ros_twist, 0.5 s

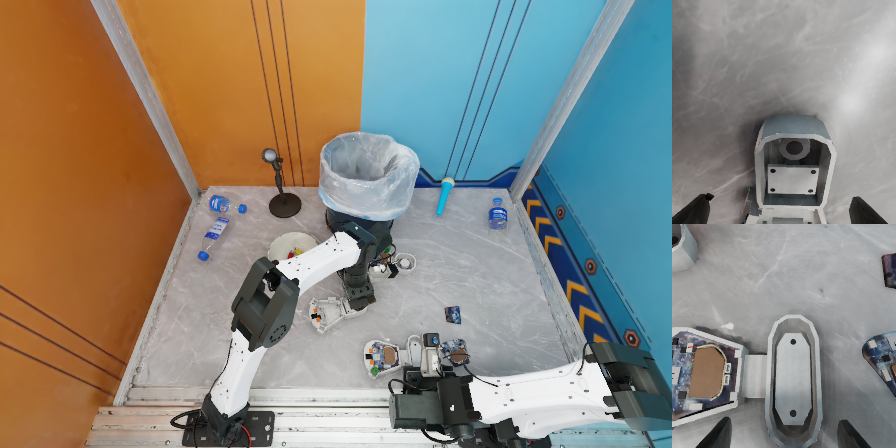R 117 -134 58, 68 3 -73, 1 -100 -3, 61. L 304 15 60, 0 0 -100, -95 -31 0, 80. Camera -123 51 882, 63 1 -77, 1 -100 -1

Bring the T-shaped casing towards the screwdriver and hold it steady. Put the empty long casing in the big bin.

right_twist: {linear: {x: 0.009, y: -0.015, z: -0.084}, angular: {x: -0.07, y: 0.01, z: -0.02}}
right_gripper: {position: 0.056}
left_twist: {linear: {x: -0.022, y: 0.014, z: -0.069}, angular: {x: 0.04, y: 0.04, z: -0.03}}
left_gripper: {position: 0.077}
